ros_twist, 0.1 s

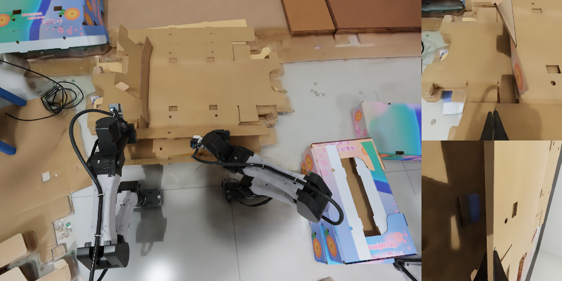R 224 -115 127, 80 4 -60, 60 -4 80, 3. L 247 232 207, 79 1 -61, 0 -100 -1, 0. Camera -151 -29 1017, 36 -6 -93, -8 -100 3

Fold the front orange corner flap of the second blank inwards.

right_twist: {linear: {x: 0.000, y: 0.000, z: 0.000}, angular: {x: 0.00, y: 0.00, z: 0.00}}
right_gripper: {position: 0.000}
left_twist: {linear: {x: -0.003, y: -0.002, z: -0.005}, angular: {x: 0.00, y: 0.02, z: 0.03}}
left_gripper: {position: 0.000}
